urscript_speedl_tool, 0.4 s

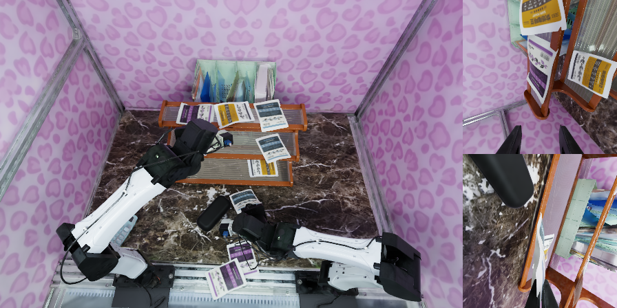R 55 829 302, -20 61 76, -24 -79 57, 3. L -124 610 449, -12 51 85, 7 86 -50, 36. Camera 973, -1 85 53, 100 1 0

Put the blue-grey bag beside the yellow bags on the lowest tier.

speedl(in_tool([-0.008, 0.045, 0.104, 0.00, -0.02, 0.01]), a=5) # right
rq_move(255) # right
speedl(in_tool([0.000, 0.000, 0.000, 0.00, 0.00, 0.00]), a=5) # left
rq_move(154) # left
